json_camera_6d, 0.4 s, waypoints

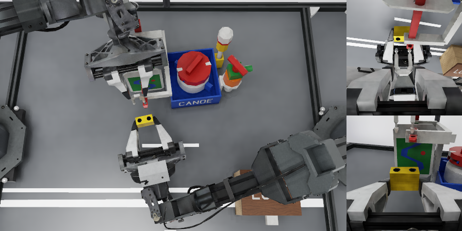R -66 19 756, -22 -92 32, 98 -22 3, 40. L -77 -49 658, 12 70 70, 98 -21 3, 27. Camera 821, -1 -29 -96
{"right": {"position": [-0.066, 0.019, 0.756], "rotation": [-0.039, -0.317, -0.947, 0.975, -0.218, 0.033], "gripper": 0.040}, "left": {"position": [-0.077, -0.049, 0.658], "rotation": [-0.168, -0.679, 0.715, 0.978, -0.206, 0.034], "gripper": 0.027}}

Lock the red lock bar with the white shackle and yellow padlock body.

{"right": {"position": [-0.068, 0.016, 0.751], "rotation": [-0.019, -0.318, -0.948, 0.976, -0.212, 0.052], "gripper": 0.000}, "left": {"position": [-0.076, -0.049, 0.658], "rotation": [-0.163, -0.679, 0.715, 0.978, -0.206, 0.028], "gripper": 0.000}}
